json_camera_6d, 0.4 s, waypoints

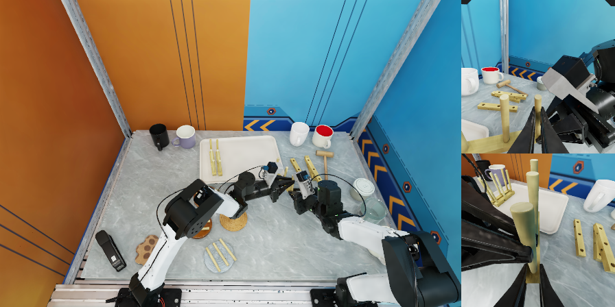R 238 148 907, -41 -23 88, 87 -37 31, 18. L 220 102 872, 96 -24 11, 24 62 -75, 8. Camera 874, 0 -65 -76
{"right": {"position": [0.238, 0.148, 0.907], "rotation": [-0.258, -0.900, -0.352, 0.872, -0.374, 0.315], "gripper": 0.018}, "left": {"position": [0.220, 0.102, 0.872], "rotation": [-0.106, -0.747, -0.656, 0.240, 0.621, -0.746], "gripper": 0.008}}

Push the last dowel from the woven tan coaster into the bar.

{"right": {"position": [0.238, 0.148, 0.907], "rotation": [-0.258, -0.899, -0.353, 0.874, -0.373, 0.311], "gripper": 0.000}, "left": {"position": [0.224, 0.108, 0.869], "rotation": [-0.005, -0.669, -0.743, 0.260, 0.717, -0.647], "gripper": 0.000}}
